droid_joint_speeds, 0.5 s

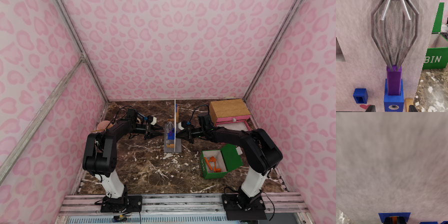R joints 27 104 56 8 -54 -33, 317 9 132, 4 93 -37, 100 -5 -2, 7. L joints -6 102 64 -33 77 70, 322 105 179, -2 -98 -21, -100 2 1, 34. Camera -114 59 873, 64 1 -77, -1 -100 -2

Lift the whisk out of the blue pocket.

[0.00, 0.00, 0.00, 0.00, 0.00, 0.00, 1.00, -0.14, -0.05, -0.15, 0.53, -0.04, -0.43, 0.63]
